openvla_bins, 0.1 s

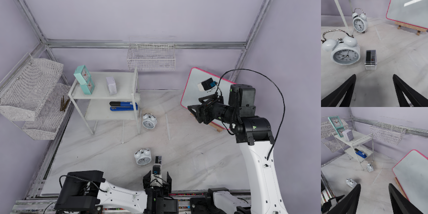R 139 -10 630, -57 -25 78, 78 -48 41, 59. L -8 321 773, 11 -38 92, 99 3 -10, 80. Camera 879, 1 -64 -77

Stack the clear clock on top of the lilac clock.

128 128 128 128 128 128 168 128 128 128 128 128 128 226
